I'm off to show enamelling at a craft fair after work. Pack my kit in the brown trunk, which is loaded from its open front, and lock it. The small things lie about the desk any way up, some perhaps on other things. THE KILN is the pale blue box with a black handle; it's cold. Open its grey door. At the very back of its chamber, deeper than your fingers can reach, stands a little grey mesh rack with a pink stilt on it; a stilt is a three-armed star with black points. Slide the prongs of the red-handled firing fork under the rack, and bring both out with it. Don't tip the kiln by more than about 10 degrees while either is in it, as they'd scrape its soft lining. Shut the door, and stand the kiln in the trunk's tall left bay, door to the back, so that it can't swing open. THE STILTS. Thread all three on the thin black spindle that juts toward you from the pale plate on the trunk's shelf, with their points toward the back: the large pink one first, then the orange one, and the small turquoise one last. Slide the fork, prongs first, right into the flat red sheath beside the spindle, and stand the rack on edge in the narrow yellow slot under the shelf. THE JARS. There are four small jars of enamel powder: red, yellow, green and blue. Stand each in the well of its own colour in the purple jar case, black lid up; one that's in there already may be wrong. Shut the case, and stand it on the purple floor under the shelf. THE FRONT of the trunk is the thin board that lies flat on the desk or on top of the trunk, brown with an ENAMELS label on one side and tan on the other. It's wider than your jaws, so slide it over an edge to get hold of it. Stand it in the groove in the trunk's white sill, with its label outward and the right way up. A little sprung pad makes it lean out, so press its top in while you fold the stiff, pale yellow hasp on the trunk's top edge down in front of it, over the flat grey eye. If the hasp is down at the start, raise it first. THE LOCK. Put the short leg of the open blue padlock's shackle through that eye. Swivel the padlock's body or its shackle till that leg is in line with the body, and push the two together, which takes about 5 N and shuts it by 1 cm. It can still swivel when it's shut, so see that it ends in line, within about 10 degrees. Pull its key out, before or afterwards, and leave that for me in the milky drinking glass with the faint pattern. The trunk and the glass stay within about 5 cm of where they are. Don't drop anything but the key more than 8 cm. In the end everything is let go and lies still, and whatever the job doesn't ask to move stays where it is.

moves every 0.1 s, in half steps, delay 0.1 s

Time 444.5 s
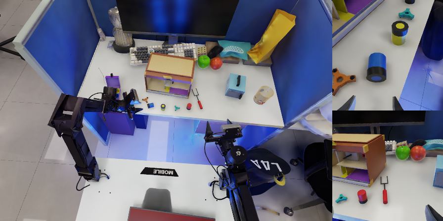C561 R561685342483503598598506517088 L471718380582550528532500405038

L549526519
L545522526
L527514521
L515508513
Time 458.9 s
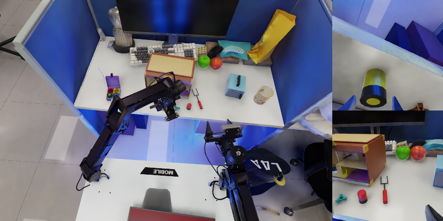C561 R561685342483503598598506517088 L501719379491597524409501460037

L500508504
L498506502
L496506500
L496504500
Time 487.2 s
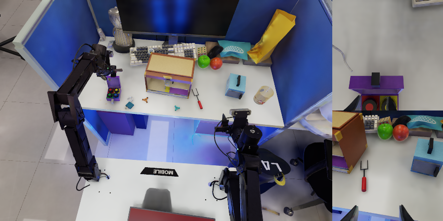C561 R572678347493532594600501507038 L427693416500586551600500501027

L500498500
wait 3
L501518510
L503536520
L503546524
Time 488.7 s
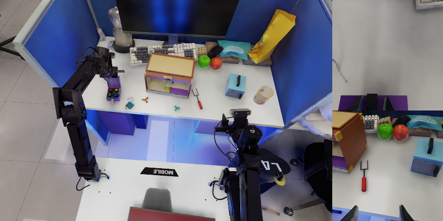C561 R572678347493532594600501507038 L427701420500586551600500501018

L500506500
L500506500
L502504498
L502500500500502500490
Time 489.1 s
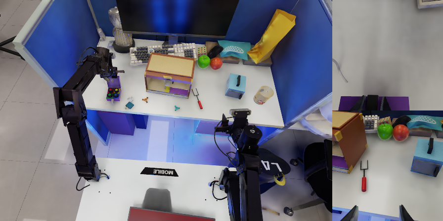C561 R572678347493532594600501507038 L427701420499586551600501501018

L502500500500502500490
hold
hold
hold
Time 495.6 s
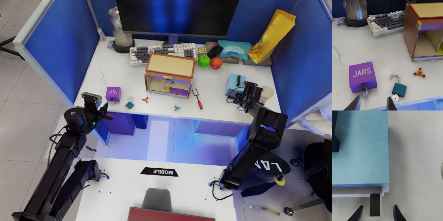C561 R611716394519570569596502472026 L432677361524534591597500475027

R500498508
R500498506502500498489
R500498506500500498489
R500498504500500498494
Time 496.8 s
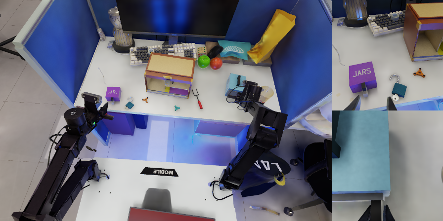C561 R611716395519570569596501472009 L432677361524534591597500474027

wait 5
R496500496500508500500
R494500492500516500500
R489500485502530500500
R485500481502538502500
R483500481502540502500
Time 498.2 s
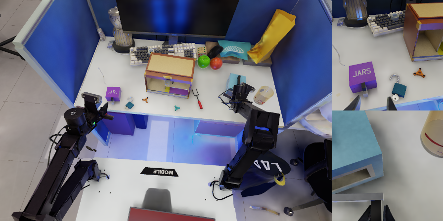C561 R606716389547570554576499435009 L432677361524534591597500474027

R477502485502542504500
R485500489502530504500
R494500494502516502500
R498500498502506502513
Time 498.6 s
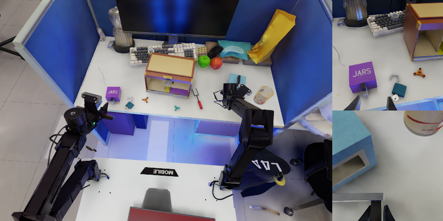C561 R603716387555570545563500423009 L432677361524534591597500474027

R502500500502504500513
R502502500500490500521
R502502500500474500514
R500500498500456498515
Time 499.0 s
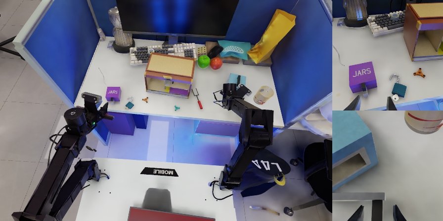C561 R603717387552571548567501426032 L432677361524534591597500474027

R500494502502446498509
R498494504502440498512
R496496504502438496508
R494498508502446496509
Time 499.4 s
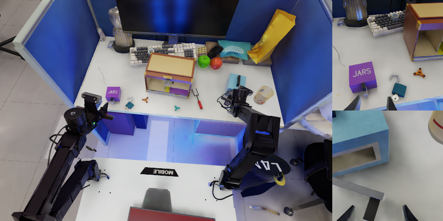C561 R603717386532570564588502453047 L432677361524534591597500474027

R493496512502452496506
R495496522500470498500
R498498528500486500500
R483500519500500500500
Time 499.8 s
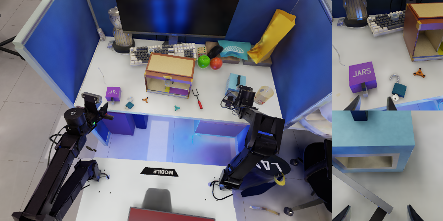C561 R603716390520569570596501472052 L432677361524534591597500474027

R470504508498506500500
R458504494498512502500
R453504485500516504500
R439502485500516506500
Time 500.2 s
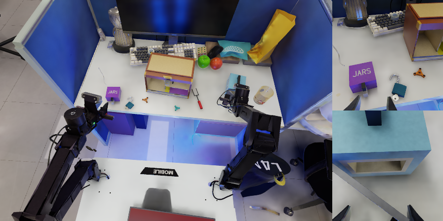C561 R597716390526570567594499465053 L432677361524534591597500474027

R437500491500516506500
R444498497502520504500
R450500501502522502500
R455498511502524502500
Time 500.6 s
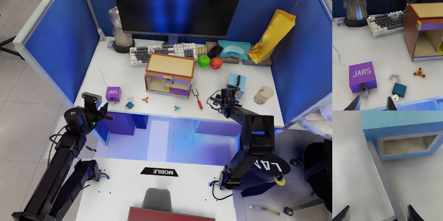C561 R585716389532569565590500456053 L432677361524534591597500474027

R457500516500524502500
R469500514500520502500
R478502509498514500500
R494504502498510500500
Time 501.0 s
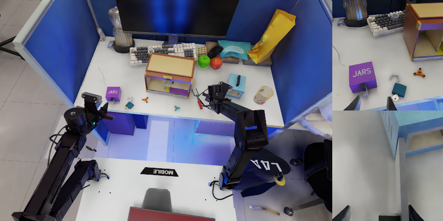C561 R578716393538569561584501446053 L432677361524534591597500474027

hold
R502502496
hold
hold
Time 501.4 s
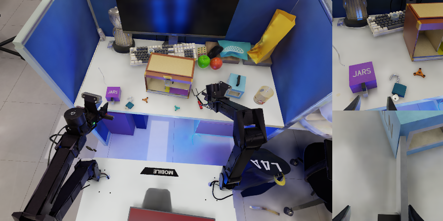C561 R577716393539570560583501445053 L432677361524534591597500474027

hold
hold
hold
hold
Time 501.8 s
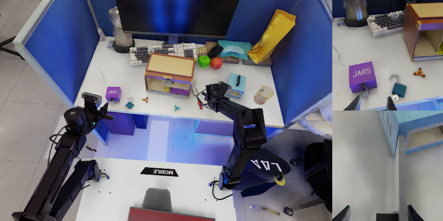C561 R578716393539570560583501444053 L432677361524534591597500474027

hold
R493484484
R486466469
R472468455508480498500
R461484450514460497500
R441508455520438495486
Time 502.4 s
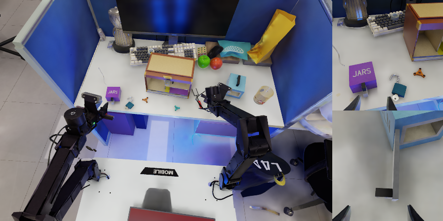C561 R574712384534568565588502453053 L432677361524534591597500474027

R426520466526424495486
R418524468530420494481
R418518470532418496488
R437504481528434496493
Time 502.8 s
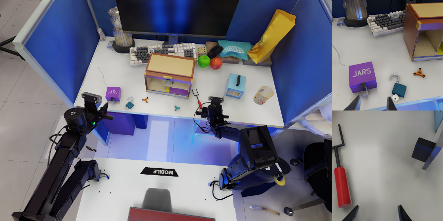C561 R560719375499557582600503498030 L432677361524534591597500474027

R457496490524450497500
R478490499516472499500
R488492501508486500500
R494494500504494500500
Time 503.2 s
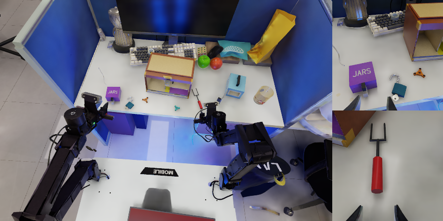C561 R556719374483550585598502518028 L432677361524534591597500474027

R496498498
R496498498
R496498498
R496498500
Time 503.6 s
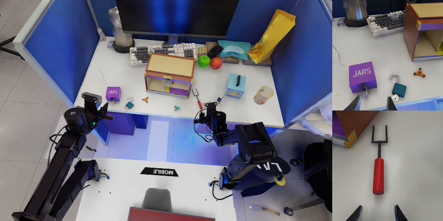C561 R556719373482549585598501520028 L432677361524534591597500474027

hold
hold
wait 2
R497512518
R492522536
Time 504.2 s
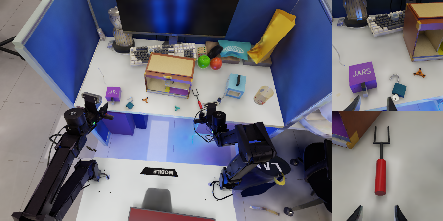C561 R555720374482549585598501520028 L432677361524534591597500474027

R491522547
R491518547
R492512531
R495504516
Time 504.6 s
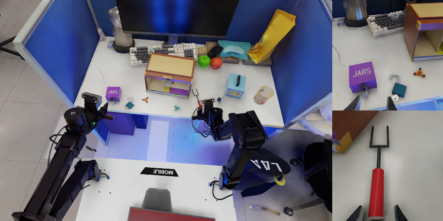C561 R554725382481549585598501521028 L432677361524534591597500474027

R498500508
R500498504
R500498502500500500492
R500498502500500500492
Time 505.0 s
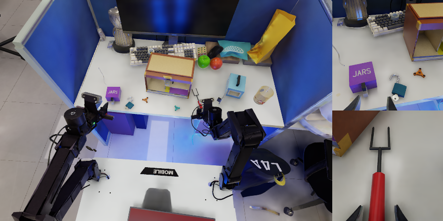C561 R553725383481549585598501521025 L432677361524534591597500474027

R498498502500500500495
hold
hold
hold
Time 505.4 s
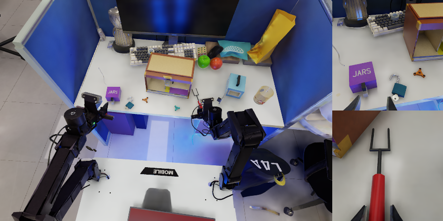C561 R553725383481549585598501521021 L432677361524534591597500474027

R500500500500500500485
R500500500500500500485
R502498500500500500493
R500498500500500500493
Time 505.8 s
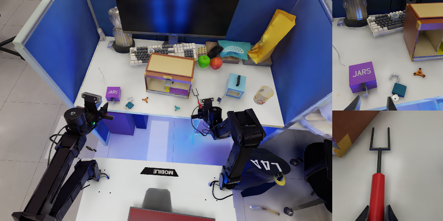C561 R553725383481549585598501521014 L432677361524534591597500474027

R500500500500500500493
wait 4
R500480500
R500462500
R522428491506512500490
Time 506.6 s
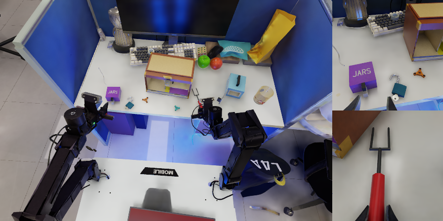C561 R553721383481548585598501521014 L432677361524534591597500474027

R545410478506522500490
R578420462508532500490
R599442448508536502490
R613466440508540502490
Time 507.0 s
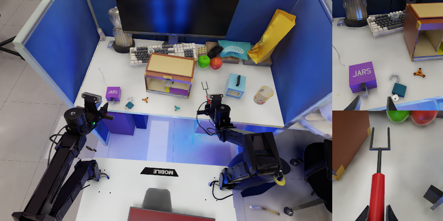C561 R566704377497542591600500504014 L432677361524534591597500474027

R617472442510540501490
R613508444512542499490
R605536446514542499490
R566546468512528499490
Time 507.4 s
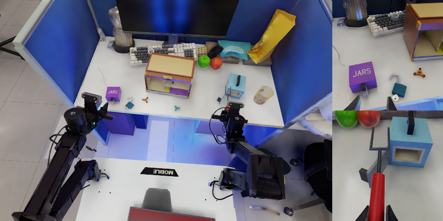C561 R589708365524536590597500474014 L432677361524534591597500474027

R530536492512514499490
R506532504510504501490
R502532504508502502490
R502522504508500500490
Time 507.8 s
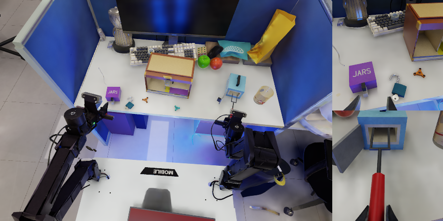C561 R591716364527535590596501471014 L432677361524534591597500474027

R502514502508500500490
R500502502506500500490
R500496502
hold
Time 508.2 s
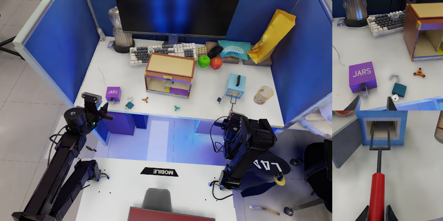C561 R591718364527532591596501471014 L432677361524534591597500474027

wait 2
R500500502496500502490
R500504504490500503490
R502514506478502505490
R504520508470502508490
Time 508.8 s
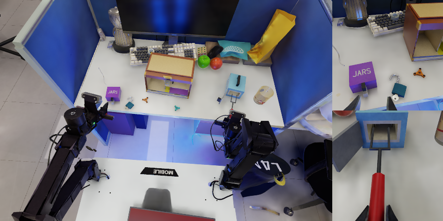C561 R592717366527536589596501471014 L432677361524534591597500474027

R507520516476502507490
R509520522484500505490
R512512535494500502490
R514506545
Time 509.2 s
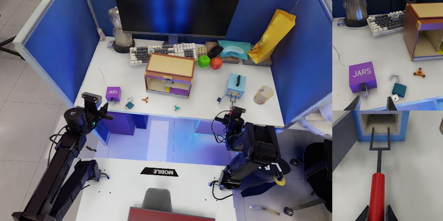C561 R593719371527545585595501470014 L432677361524534591597500474027

R517502553
R517502557
R517504553
R515502547
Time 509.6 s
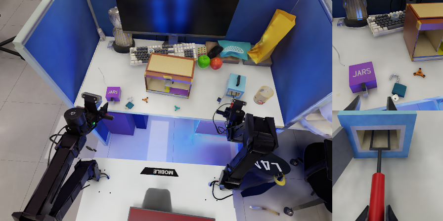C561 R597719382527544585595502469014 L432677361524534591597500474027

R510502528
R507502522
R509502524
R507500518
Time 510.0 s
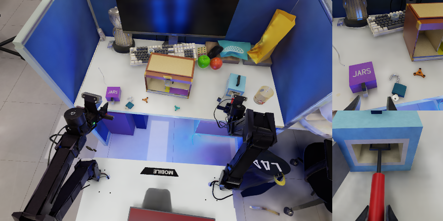C561 R599719388527545585595502469014 L432677361524534591597500474027

R505500516
R505502516
R507500518
R505500514
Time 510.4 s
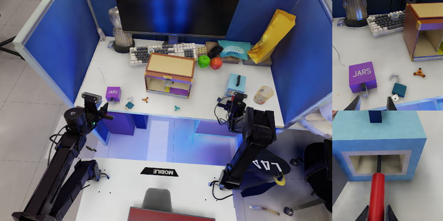C561 R600719391527545585595502469014 L432677361524534591597500474027

R505500510
R502500508
R502496506502498498490
R502492504
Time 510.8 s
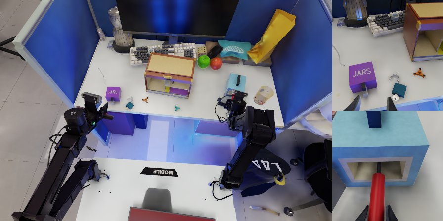C561 R600719393527545585595502469014 L432677361524534591597500474027

R502488502
R502488502502500498490
R500490502
R500492500
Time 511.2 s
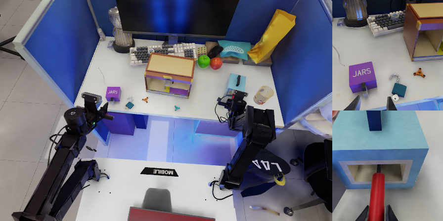C561 R600719393527544586595502469014 L432677361524534591597500474027

R500492500
R502492502
R502490502
R500492502
R500494502
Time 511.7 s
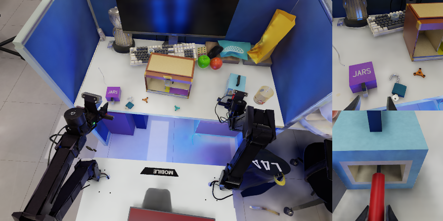C561 R600718393527544586595501470014 L432677361524534591597500474027

hold
hold
hold
hold
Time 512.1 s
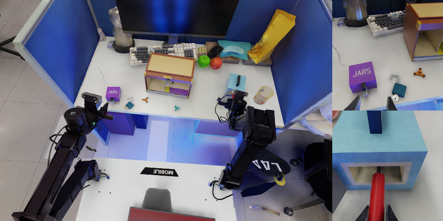C561 R600718393527544586595501470014 L432677361524534591597500474027

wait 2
R500500498
R500500498502498500490
R498500492
R495500488
R493498482
R491498476
R486498463
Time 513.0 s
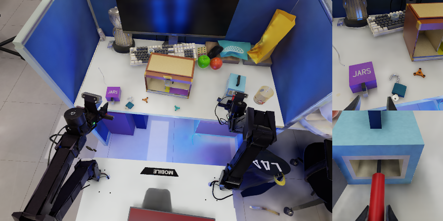C561 R599718389527544586595501470014 L432677361524534591597500474027

R483500451
R483498445
R483498445
R483498445
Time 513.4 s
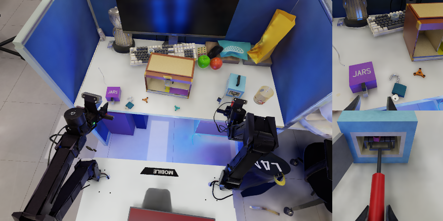C561 R596718379526544586596501470014 L432677361524534591597500474027

R483498445
R483498443
R483498443
R485484449
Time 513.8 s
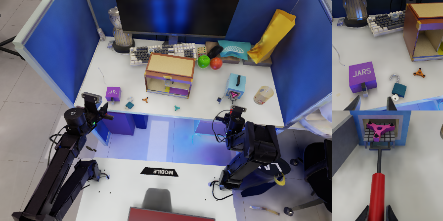C561 R592718367526543586596500471014 L432677361524534591597500474027

R487468455
R490454464
R490450468
R487448475494500502490
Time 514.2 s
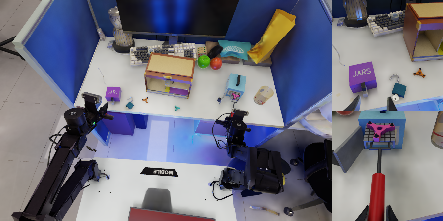C561 R590706361526539588596501471014 L432677361524534591597500474027

R481448481492498502490
R457470490490494503490
R436488498492492502490
R456504496492496502490
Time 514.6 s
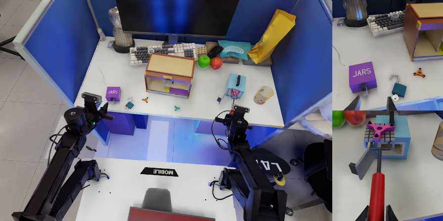C561 R582698360522541589597500476014 L432677361524534591597500474027

R460510500496498502490
R446516505498496502490
R456512504
R458516504500500502490
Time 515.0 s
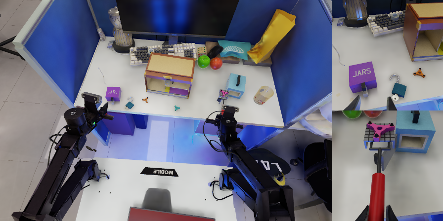C561 R572700360517543589598500481014 L432677361524534591597500474027

R448524505500498502490
R460520504
R462522506502500502490
R452534507500498502490
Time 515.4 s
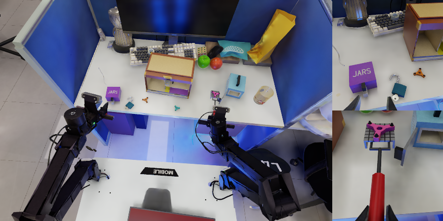C561 R563704361515544589599500483014 L432677361524534591597500474027

R462528504
R468530504502500502490
R464540504502500502490
R470534502
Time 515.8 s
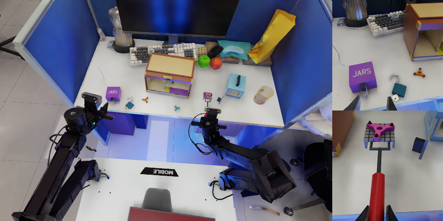C561 R554711361511545588599500488014 L432677361524534591597500474027

R484530503502500502490
R492534502
R492536500500500500490
R496522502
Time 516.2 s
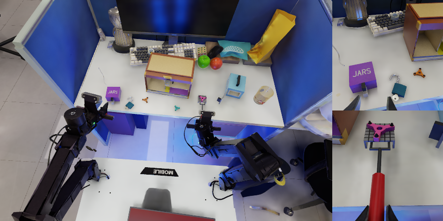C561 R551718362510546588599500489014 L432677361524534591597500474027

R500518500
R502518500
R502516498
R504514498498502502490
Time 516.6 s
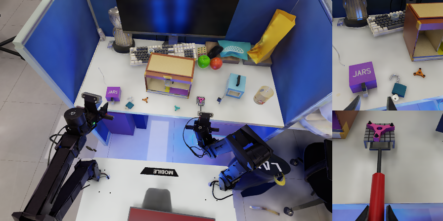C561 R550721362509545589599500490014 L432677361524534591597500474027

R504516498
R504520498
R502518498
R502514498
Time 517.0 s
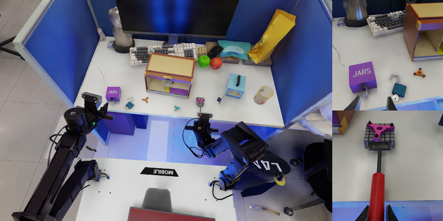C561 R551723362509546588599501489014 L432677361524534591597500474027

R504510498
R504506498
R504504498
R504506498
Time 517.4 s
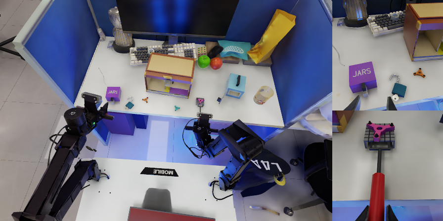C561 R551724362509546589599501489014 L432677361524534591597500474027

R502506498
R502504496
R502504496
R504504498
hold
